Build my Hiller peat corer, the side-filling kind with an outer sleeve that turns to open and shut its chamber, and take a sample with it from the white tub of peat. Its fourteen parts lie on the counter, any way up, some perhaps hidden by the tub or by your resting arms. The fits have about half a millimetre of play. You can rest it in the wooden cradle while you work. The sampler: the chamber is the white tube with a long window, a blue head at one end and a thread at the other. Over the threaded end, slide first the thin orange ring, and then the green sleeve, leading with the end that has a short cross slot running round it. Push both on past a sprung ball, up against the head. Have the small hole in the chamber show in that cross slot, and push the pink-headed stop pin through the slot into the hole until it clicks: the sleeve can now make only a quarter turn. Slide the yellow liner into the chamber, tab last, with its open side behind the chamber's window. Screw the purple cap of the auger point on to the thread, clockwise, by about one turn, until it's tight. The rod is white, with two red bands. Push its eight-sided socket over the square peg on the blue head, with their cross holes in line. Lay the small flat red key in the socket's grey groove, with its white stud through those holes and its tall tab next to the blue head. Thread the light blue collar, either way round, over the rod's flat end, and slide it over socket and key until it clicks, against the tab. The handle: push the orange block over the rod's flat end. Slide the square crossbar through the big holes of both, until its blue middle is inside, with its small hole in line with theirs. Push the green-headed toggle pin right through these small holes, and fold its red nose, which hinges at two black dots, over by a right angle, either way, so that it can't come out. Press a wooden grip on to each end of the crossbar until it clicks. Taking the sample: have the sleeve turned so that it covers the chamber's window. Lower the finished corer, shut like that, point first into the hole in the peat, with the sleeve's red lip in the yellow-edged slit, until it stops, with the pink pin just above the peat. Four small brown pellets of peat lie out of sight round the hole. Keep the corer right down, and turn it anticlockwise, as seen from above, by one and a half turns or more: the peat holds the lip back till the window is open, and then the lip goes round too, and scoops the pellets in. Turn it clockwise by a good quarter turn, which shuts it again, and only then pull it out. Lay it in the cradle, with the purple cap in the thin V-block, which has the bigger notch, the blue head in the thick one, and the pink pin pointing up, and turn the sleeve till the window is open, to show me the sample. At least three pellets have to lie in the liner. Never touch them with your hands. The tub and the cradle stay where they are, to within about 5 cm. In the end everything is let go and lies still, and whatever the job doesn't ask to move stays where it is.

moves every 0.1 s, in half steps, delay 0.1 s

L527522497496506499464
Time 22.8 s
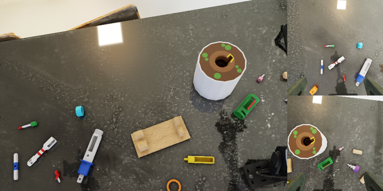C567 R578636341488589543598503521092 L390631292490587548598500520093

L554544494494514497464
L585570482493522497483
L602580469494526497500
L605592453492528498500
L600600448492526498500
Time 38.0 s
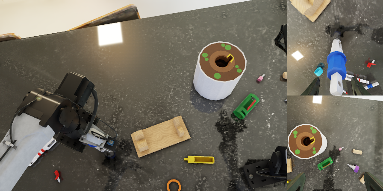C567 R579636341488589543598503521092 L441671293502600500455501411052

L502518498500512500500
L502518498500506500500
L500512498
L502510498
L504512501
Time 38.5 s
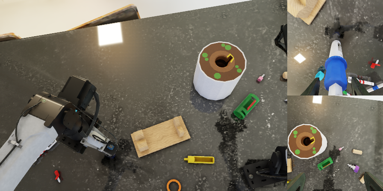C567 R579636341488589543598503521092 L441674293501600499450500413052

L504514499
L503514496
L503508496
L504504499
L504500499
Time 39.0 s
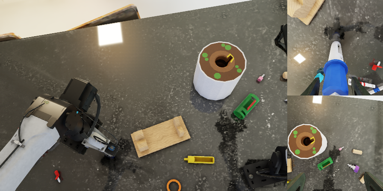C567 R579636341488589543598503521092 L441677293501600499450500413052

L504500499
L504500499
L504500499
hold
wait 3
L500498500500500500460
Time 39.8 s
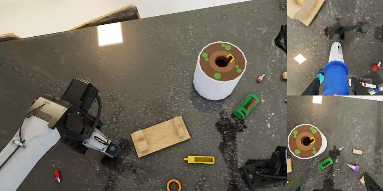C567 R579636341488589543598503521092 L442677293501600500450500414052

L500498500500500500460
L500498500500500500470
L500498500500500500471
L500498502500500500471
L500498500500500500471
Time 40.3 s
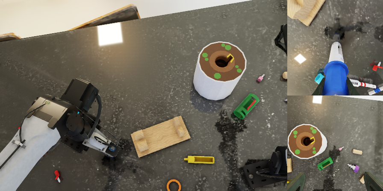C567 R579636341488589543598503521092 L442677293501600500450500414030

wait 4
R467516500496486499500
R435530500493472497500
R396552490489456496500
R375566484485446493500
R366576466484440489500 L505470505503496496490
R364578453486438487500 L511440508505494493490
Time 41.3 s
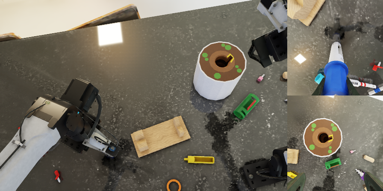C567 R560644338478592533588504546092 L442677293501600499450500414030

R372580436487438485500 L542442537518472469490
R380578426489438484500 L573460565531452447490
R391580413489438484479 L591472569528438430490
R397578402491438482479 L590480550516434420490
R409578391494438480490 L585476533503438411490
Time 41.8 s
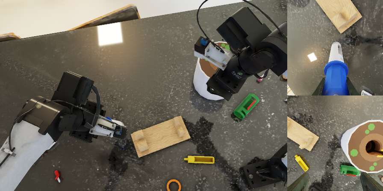C567 R533659321475596514558503581077 L453670303526594521470529409030

R417578384494436480500 L585464525496444404490
R432580377496436479500 L577444511487454398490
R442580370498436479500 L571430500482464393490
R453578365500436480500 L560420477474480391490
R462576362500436480500 L551414459470492390490
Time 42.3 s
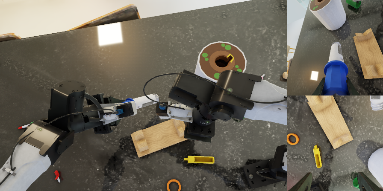C567 R517675294485599499514503599072 L471662311568559543521541411030

R464576363502436478500 L536414432465510397490
R459578364504436478500 L523420411461524405490
R459578376506442481500 L508434394460534421490
R458574390507450483500 L499450388460540435490
R463568430505468493500 L492468396462540454490
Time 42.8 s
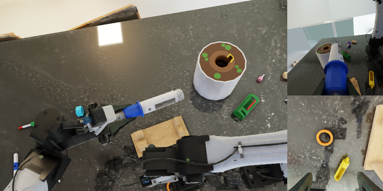C567 R511691265502600496469504595072 L479645298594506533531518407030

R467564461504480501500 L487482410465536469490
R484540489504492503500 L486496446471524482490
R502524500505496497500 L489502475479512492490
R508514502503496496500 L492504498484502497490
R504512501 L493504507490496498490
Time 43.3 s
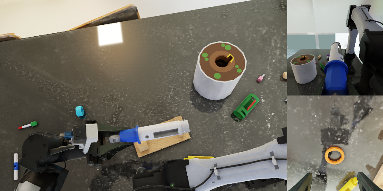C567 R506700258502600498459503591072 L479641283599492512512500401030

R506512499 L492502509494494499490
R506512499 L492502511496494499490
R504510501 L492500509498494500490
R502506500 L495500507
L497500504
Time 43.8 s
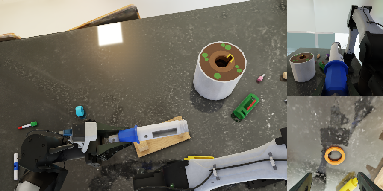C567 R507701258503600498458503591072 L478641283599492513513498401030

L499500506
L499502506
L499500504
hold
hold
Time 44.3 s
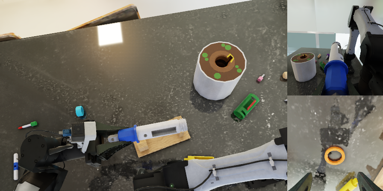C567 R507701258503600499458503591072 L478641284599492514514497401030

hold
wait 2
R502514498
R502528498500502498500
R506536499
R508538500
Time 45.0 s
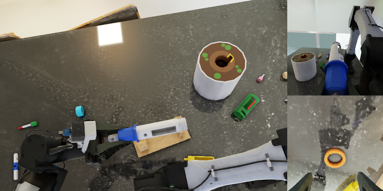C567 R507704258503600499457502590072 L478641284599492515515497401030

R506524499
R504520501
R498518500
R498520500
R502514500
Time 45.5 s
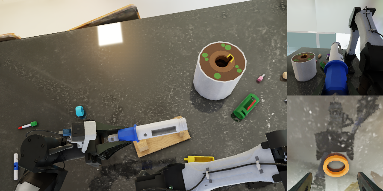C567 R507709258504600499457503590072 L478641284599492515515497401030

R500512500
R498512500
R498516500
R502516500
R502510500
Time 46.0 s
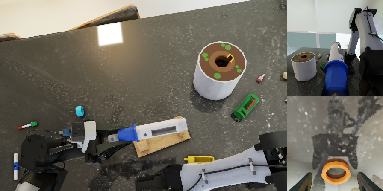C567 R507712257504600499457503590072 L478641284599492515515497401030

R502504500
hold
hold
R498500500500502500460
R500500500500502500460
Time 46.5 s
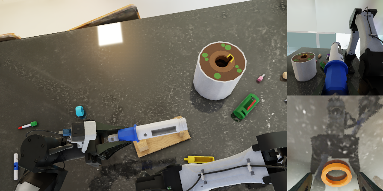C567 R507713258504600499457503590061 L478641284599492515515497401030

R498500500500502500460
R498500500500502500460
R500500500500502500460
R498500500500502500460
hold
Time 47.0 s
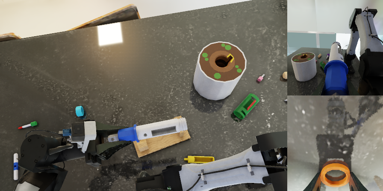C567 R507713257504600499458503591044 L478641284599492515515497401030

hold
hold
hold
R498466500
R498434500
R485384501496510520490
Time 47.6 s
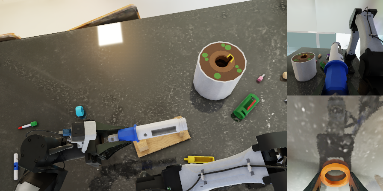C567 R509712258507600499458504591044 L478641284599492515515497401030

R467344502491520545490
R473312511483530564490
R486304520476538571490
R521322537461538566490
R554350549446534559490
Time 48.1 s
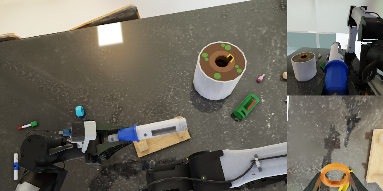C567 R505684259477597493471500596044 L478641284599492515515497401030

R575374543439522561490
R584382529438508569490
R579392511450494580490
R569396501464484591490
R544408506488478593490
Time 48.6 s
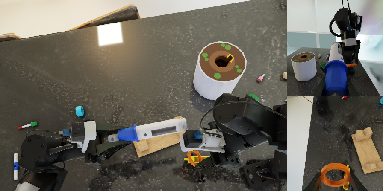C567 R517659272432569476488522597044 L478641284599492515515497401030

R523416517508478593490
R501434529523482580490
R493454537529488563490
R491472535528492544490
R495482536526498534490
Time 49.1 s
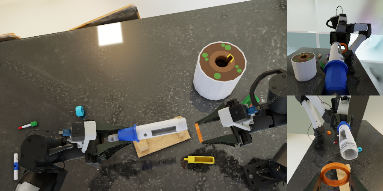C567 R515642284404522480479496598044 L478641284599492515515497401030

R488492522516500523490
R480500510509500514490
R487506502
R496506499
R502504498
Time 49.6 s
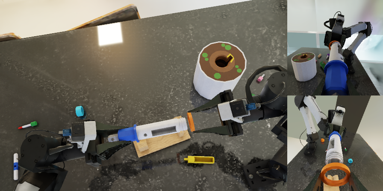C567 R511641290402511482480484597044 L478641284599492515515497401030

R505498497
R505498497
R505498497
R505498497
R503496496
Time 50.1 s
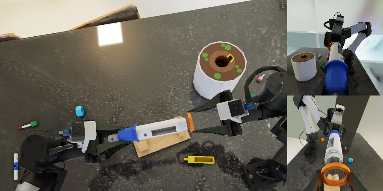C567 R511641289402511482481484597044 L478641284599492515515497401030

hold
hold
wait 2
R498494498
R497488495
R497482493500502498490
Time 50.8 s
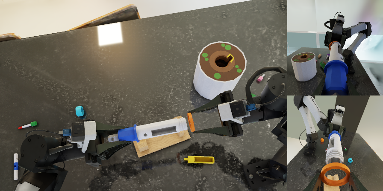C567 R511641289402510482481483597044 L478641284599492515515497401030

R495474493
R494468497
R492464500507502505490
R495470503506502503490
R497472504506502503490
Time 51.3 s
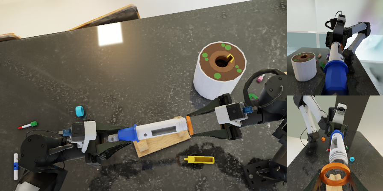C567 R510641287402513482481485597044 L478641284599492515515497401030

R497472504505502505490
R498474502505500505490
R498476502
R498478502
R498486502
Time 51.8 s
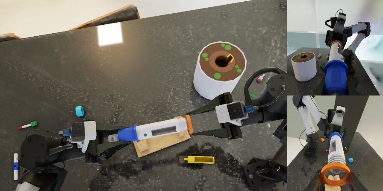C567 R510639288402512483482484597044 L478641284599492515515497401030

R500494500
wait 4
R500498500
R498498500
R496498499
R494500499
R494502497
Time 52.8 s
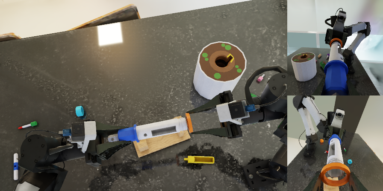C567 R509637288402511483482483597044 L478641284599492515515497401030

R494502499
R492502500
R494504501
R496504501
hold
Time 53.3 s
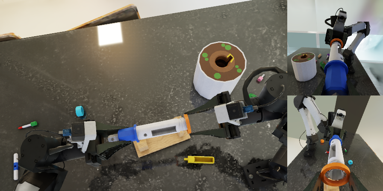C567 R509637288402511483481482597044 L478641284599492515515497401030

hold
hold
hold
hold
hold
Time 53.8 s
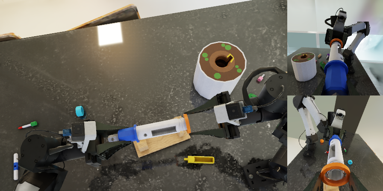C567 R508637288402511483481482597044 L478641284599492515515497401030

hold
R498502500
R496502499
R494502499
R492502498
R492500498
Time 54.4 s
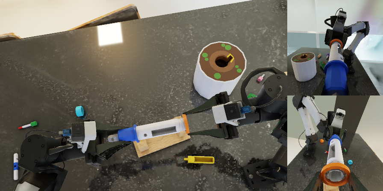C567 R508638287402511483481482597044 L478641284599492515514497401030

R488500500
R486500499
R486500499
R486498499
R484498501
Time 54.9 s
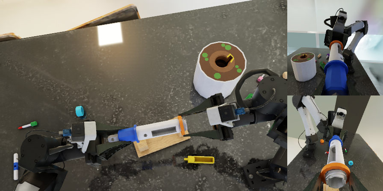C567 R505638287402511483481482597044 L478641284599492514514497401030

R484498501
R484498499
R484498499
R485498501
R489498502
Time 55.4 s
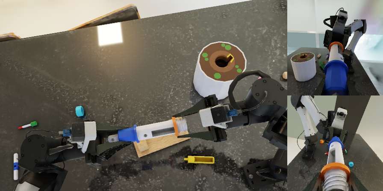C567 R502639286402511483481482597044 L478641283599492514514497401030

R494498501
R498498502
hold
hold
hold
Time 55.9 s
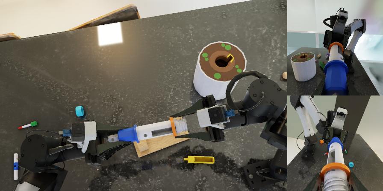C567 R501639286402511483481482597044 L478641284599492514514497401030

hold
R500498502500500500523
R500498500500500500523
R500498500500500500519
hold
hold
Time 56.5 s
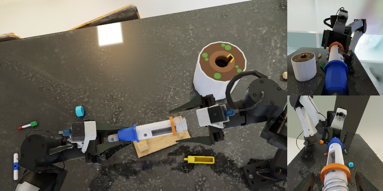C567 R500638287402511483481483597065 L478641284599492515515497401030

hold
R524500505
R545500509
R552506514485508491500 L486470499510504500490
R548518513469512484500 L472440499521506498490
R536528515456520477500 L453394491539508499490
R531524520449528478500 L443364479551514502490
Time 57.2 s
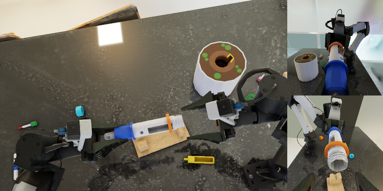C567 R508642289403519488487496599065 L475638285598491515515501401030

R534526525442538474500 L439350468566514507490
R541534532435548469500 L442356464573512510490
R548542534431556466500 L466394475575500513490
R552544535433562467500 L490432490571490514490
R560546538437568467500 L518478514571474512490
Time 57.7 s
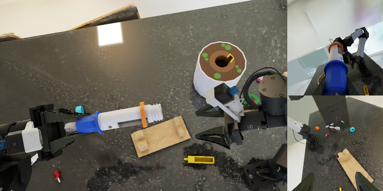C567 R516651290409541498516538591065 L464610284599488509513543411030

R565548543439572466500 L537496528582462510490
R570552550442574464500 L556526546585450513490
R573552553446576465500 L565548564584438516490
R574554557448576463500 L564580578571428520490
R576558558446576463500 L562608588557422523490
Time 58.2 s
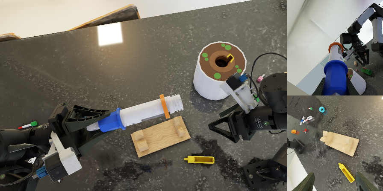C567 R531662296428568513563558551065 L475613287597488522523577441030

R579558564446576465500 L559624593546420525490
R581558565447574469500 L557634593537418528490
R583560567444572475500 L544636578529420530490
R587562568443570481500 L532634563524424533490
R590562562441570489500 L514616545519434530490
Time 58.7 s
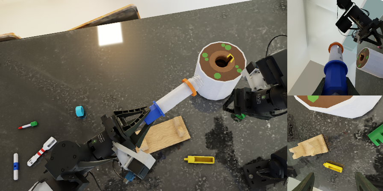C567 R547676310455589509588546486065 L491634297583487555528593478030

R592564552440568494500 L504600531513444527490
R585564535443562501500 L492568521506460520490
R577562525448558506500 L489542514502476513490
R545562511466540510500 L486522509501486506490
R518564503480524508500 L494516501499494504490
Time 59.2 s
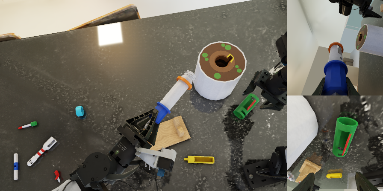C567 R566690321461592491571524434065 L493647301566491574520598494030

R499546494490510508500 L500520498
R496532479488506508500 L503520494
R498518479491504506500 L503518494
R498514481493504507500 L503512496
R498514481493504505500 L502506498
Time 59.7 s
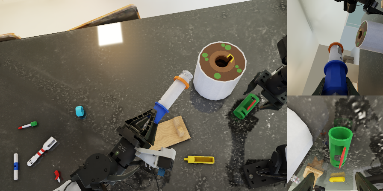C567 R567695323459591490567522429065 L492648301565492576519598494030

R498514481493504505500
R498512487495502505500
R499506494
R499504496
hold
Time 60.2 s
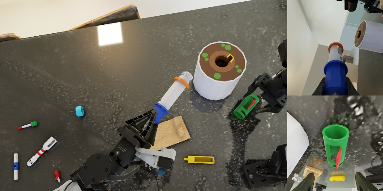C567 R567696321457589488565521427065 L492649301565493576518598493030

hold
hold
hold
R498514502
R495528503502500498500
R494538501502500498500
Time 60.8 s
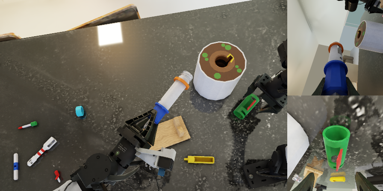C567 R567698322457589489565522427065 L492649301565493576518598493030

R491540496
R493528495
R489522494
R489518496
R487520495
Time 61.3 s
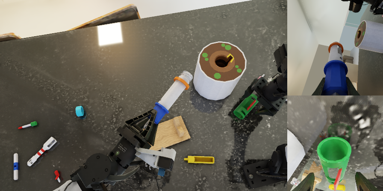C567 R567704322457590491565524427065 L492649301565493576518598493030

R489514494
R489512496
R489514496
R489516496
R489516494
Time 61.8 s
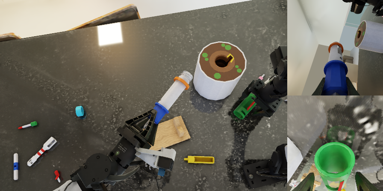C567 R566708322457590491565524427065 L492649301565493576519598493030

R489510496
R491506496
R493502497
R493502497
R493502497
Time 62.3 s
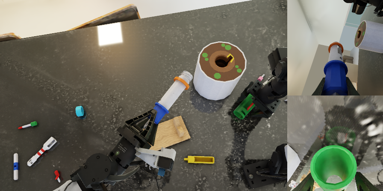C567 R565709322457590491565523427065 L492649301565493576519598493030

R493502497
R494500497
hold
hold
hold
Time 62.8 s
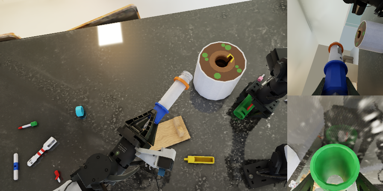C567 R564709322457590490564522427065 L492649301565493576519598493030

hold
R500500500500500498460
R500500500500500498460
R502500500500500498460
R504500501502500498462
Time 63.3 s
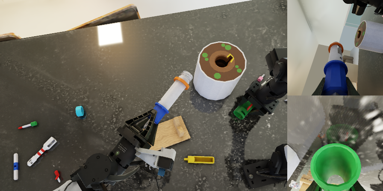C567 R564709321457590490564522427039 L492649301565493576519598493030

R502500500502500498462
R502500500502500498462
hold
hold
hold
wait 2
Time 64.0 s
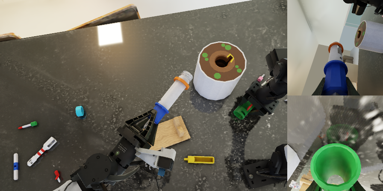C567 R564709321457590490564523427040 L492649301565493576519598493030

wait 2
R500470500
R500438500
R496394501504502503490
R492362521515506505490
R481346527527508509490
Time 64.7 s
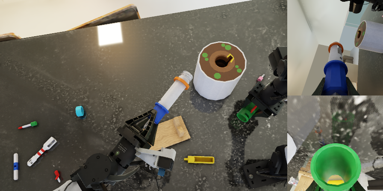C567 R564700317458590486564518426040 L492649301565493576519598493030

R469344524532508514490
R437358549541504522490
R413372573548498528490
R390384583546494534490
R383390579543492539490
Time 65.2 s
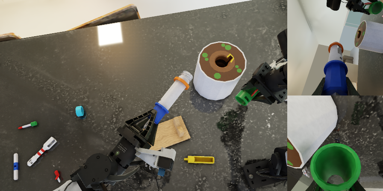C567 R555675325452587508563540434040 L492649301565493576519598493030

R376388563539490542490
R372386550532488543490
R378388529526486542490
R389394517521486541490
R409418498510488533490
